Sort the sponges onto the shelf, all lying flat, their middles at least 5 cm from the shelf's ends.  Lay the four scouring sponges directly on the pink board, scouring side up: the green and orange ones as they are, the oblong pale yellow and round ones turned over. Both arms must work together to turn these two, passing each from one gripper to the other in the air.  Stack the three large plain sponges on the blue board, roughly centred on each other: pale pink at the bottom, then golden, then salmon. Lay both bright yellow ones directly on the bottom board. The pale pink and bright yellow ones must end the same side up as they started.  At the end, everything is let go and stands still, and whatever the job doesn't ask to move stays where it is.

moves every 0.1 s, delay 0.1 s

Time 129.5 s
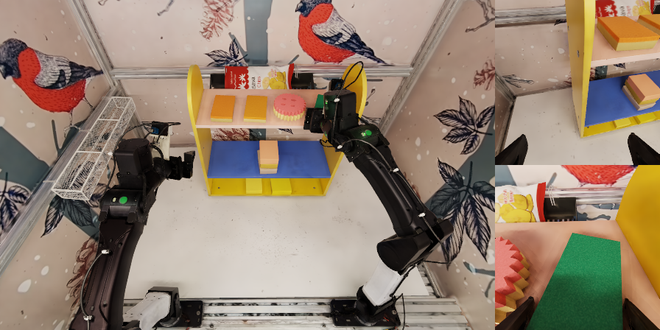C550 R562620407508541591600500491085 L451625372519537591598500480093

R500498498
R500498498
R500498498
R501499494499500499500
R502499490498501499500
R502496481497501499500
R503492472497502498500
R503486461498502498500
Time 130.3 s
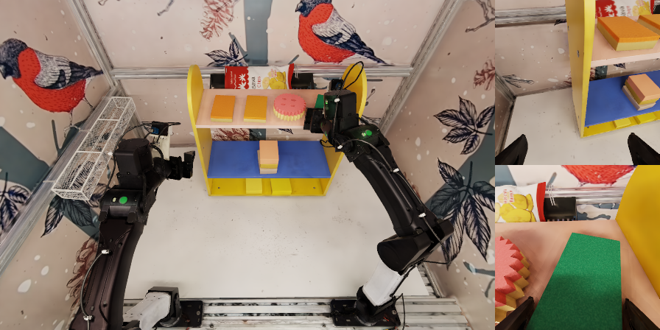C550 R562620406508542591600500491086 L451625372519537591598500480093

R502481453
R502481449500502500508
R502487448500503500508
R502495458499502500505
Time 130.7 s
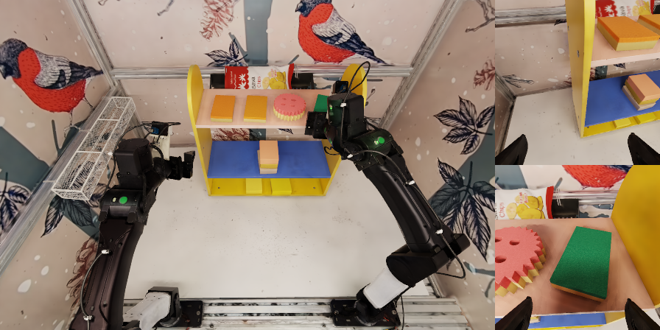C550 R560613391506540591600501493093 L451625372519537591598500480093

R502500467
R504503482498503499500
R504505490498503498500
R504505494498503498500
